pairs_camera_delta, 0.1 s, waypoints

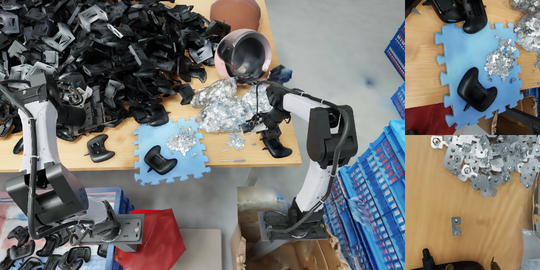R 234 1 1003, -23 49 84, -26 -86 43, 25. L -318 -41 795, 44 9 89, 87 -29 -40, 84. Camera 886, 1 -55 -84

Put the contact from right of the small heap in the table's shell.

R: position x=-13 y=+14 z=+7 rotation rx=-2.6 ry=-0.6 rz=-1.2 grip=-1 | L: position x=+0 y=+1 z=+1 rotation rx=-0.1 ry=-0.2 rz=-0.3 grip=-1
